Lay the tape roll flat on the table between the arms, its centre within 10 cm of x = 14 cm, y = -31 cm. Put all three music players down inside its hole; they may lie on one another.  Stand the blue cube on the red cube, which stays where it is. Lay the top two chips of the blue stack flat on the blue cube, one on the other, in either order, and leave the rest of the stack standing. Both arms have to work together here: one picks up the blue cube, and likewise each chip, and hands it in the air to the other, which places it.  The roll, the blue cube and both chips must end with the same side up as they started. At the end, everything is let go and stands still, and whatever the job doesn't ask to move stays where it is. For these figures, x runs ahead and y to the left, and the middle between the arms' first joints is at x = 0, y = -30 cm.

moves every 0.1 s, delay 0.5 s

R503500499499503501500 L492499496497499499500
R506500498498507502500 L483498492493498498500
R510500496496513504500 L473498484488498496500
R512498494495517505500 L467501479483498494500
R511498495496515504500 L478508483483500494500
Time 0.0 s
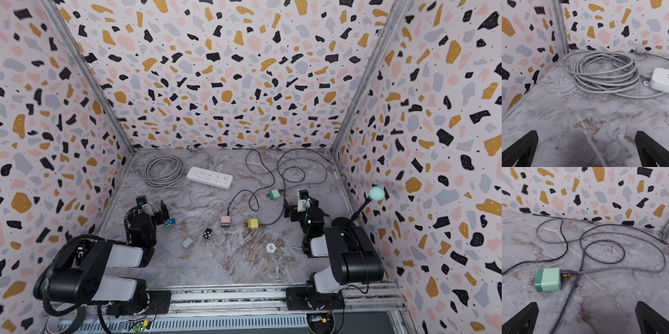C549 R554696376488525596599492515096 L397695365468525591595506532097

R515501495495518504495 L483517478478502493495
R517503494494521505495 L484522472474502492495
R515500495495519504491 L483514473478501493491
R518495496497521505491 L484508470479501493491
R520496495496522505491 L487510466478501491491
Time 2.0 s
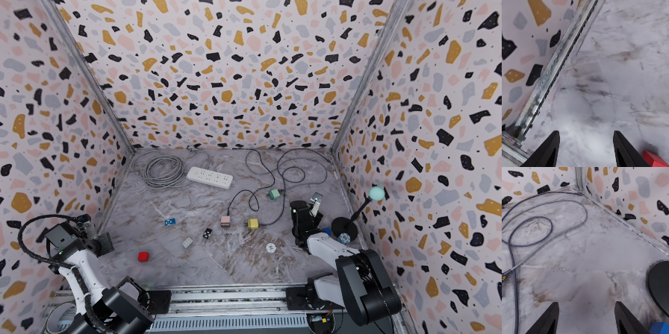C549 R569698364547548574584503445056 L367695320472585544588504548053

R514497481498517498500 L506495464489504491500
R515496481498519497500 L502494455487501490500
R512495484498515497500 L504495465490502493500
R513496482498516497500 L507495466489503492500
R514495480498517497500 L507495462489503490500
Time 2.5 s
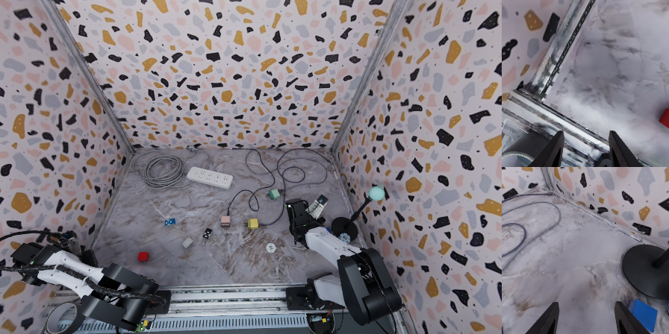C549 R573698359560552561570504429056 L365696303481594528586502551046

R515495480498518497500 L504494456488501489500
R514495482498515496500 L505494464490502491500
R516495478498517496500 L507497471491504492500
R518495476497518496500 L509498475492504492500
R518495477497519496500 L507499476493502492500
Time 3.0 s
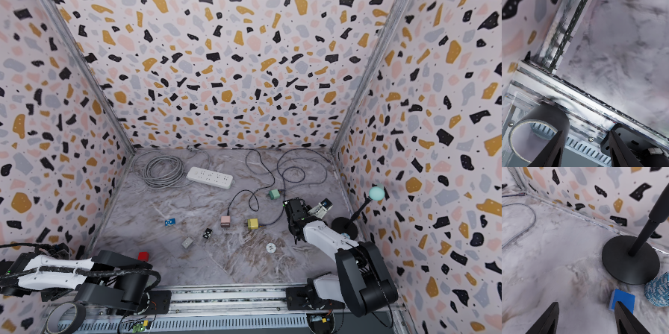C549 R577698354570554547555503416056 L364695288490598515585501553046

R518496478497517496500 L506503483495502494500
R516497480497514496500 L506505490497502495500
R514497482497512496500 L506507496498502497500
R511495487497508495500 L506506497499501497500
R508497491498505495500 L507505498500501497500
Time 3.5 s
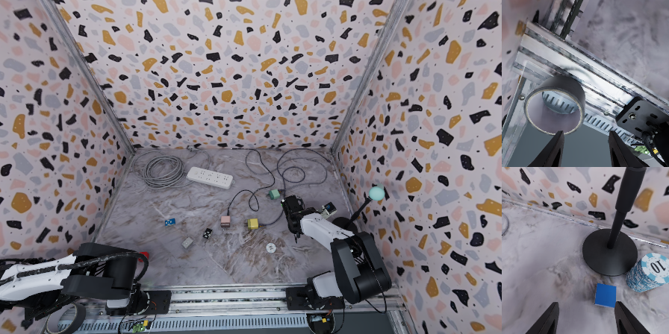C549 R580699349576557532538502408056 L363695276498600504584500554046

R506499493498503495500 L506502498500501497500
R506501494498502495500 L507502499500500497500
R506503495497501495500 L507501499500500496500
R506501495497501495500 L507501499500500496500
R506499494497501495500 L507501499500500496500
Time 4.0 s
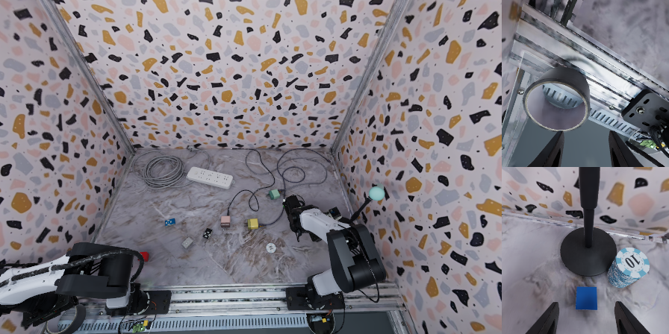C549 R583701344579558522526501403056 L363697274499600501585500552046

R506497494497501495500 L507501499500500497500
R506497493497501495500 L507501499500500497500
R506497493497501495500 L507501499500500497500
R506497493497501495500 L507501499500500497500
R506497493497501495500 L507501499500500497500
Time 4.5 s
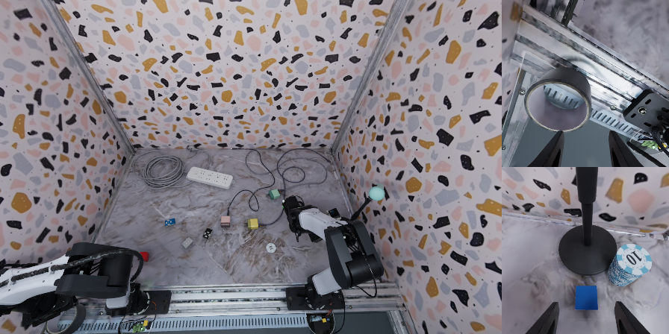C549 R583703345579558521525501403056 L363697273499600501585500552046

R506497493497501495500 L507501500500500497500
R506497493496501495500 L506501500
R506497493496500495500 L504500501
R506497493496500495500 L503500501
R506496493496500495500 L502500501
R506496493496501495500
R506496493496501495500
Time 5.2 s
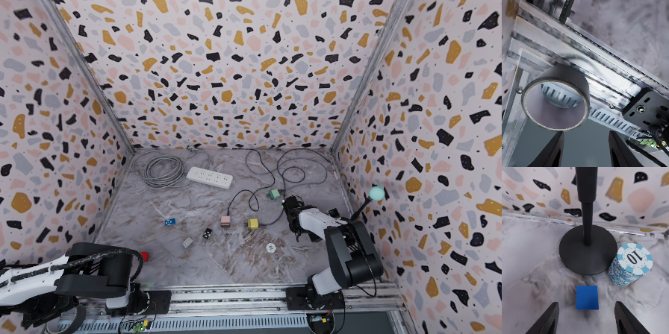C549 R583703345579558521525502403056 L364697273500600501585499552046

R506496493496500495500
R506496493496500495500
R506496493496500495500
R506496493497501495500
R506496493497501495500
R506496493496500495500
R506496493496500495500
R506502495496500495500 L499506500
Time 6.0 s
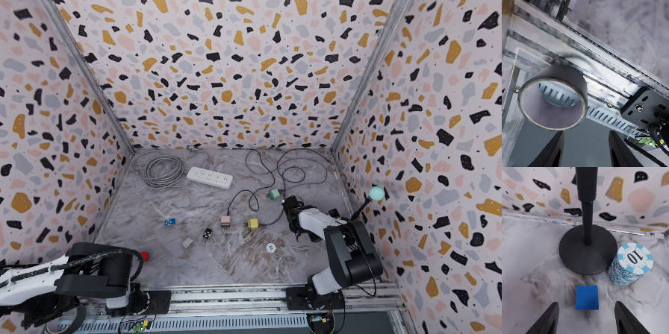C549 R583703345579558521525502403056 L365697273501600501585498552046

R505509498497501495500 L498513501
R505517499496501495500 L496521501
R505520499496501495500 L493523501
R505518498498501495500 L490521501
R505511498499501496500 L489515500499500504500
R505508497500501496500 L489512500499500504500
R505506497499501496500 L490510500500500504500
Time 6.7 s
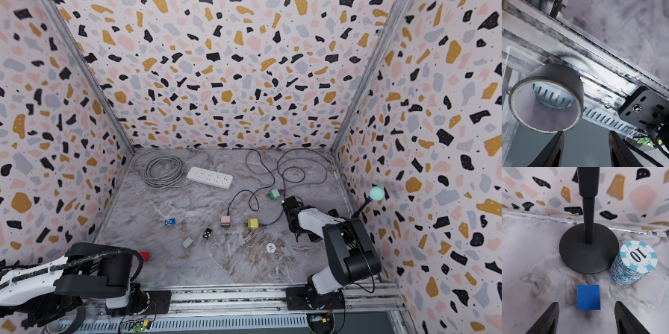C549 R582705345579558521524501403056 L366700273504600501585496552046

R506507495498501495500 L492510500500500503500
R506506494498501495500 L493509500
R506505494498500495500 L493508500
R506505494498500495500 L493509500
R506502494497500495500 L493506500
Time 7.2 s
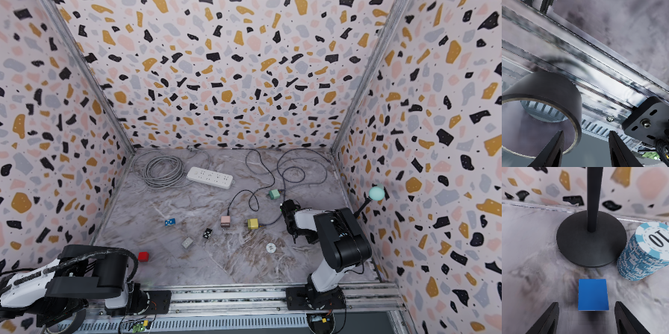C549 R582713346579558520524501403056 L366707274504600501585495552046

R506501494497501495500 L494506500
R506500494497501495500 L494504500
R506500494497500495500 L495504500
R506499493497500495500 L495503500
R506497493497500495500 L495502500
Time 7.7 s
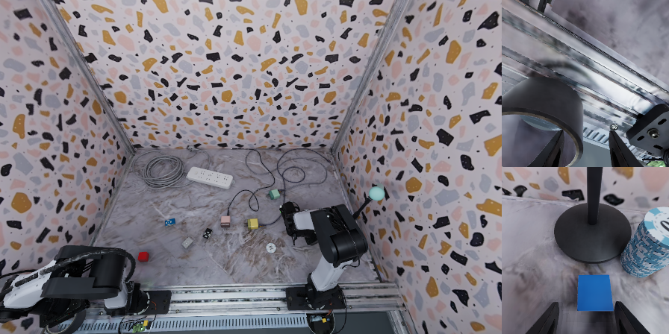C549 R582716346579558521524502403056 L366710274504600501585496552046

R507497493496501495500 L495501500
R507496493496501495500 L496501500
R506496493496501495500 L496501500
R506496493496500495500 L496501500
R506496493496500495500 L496501500
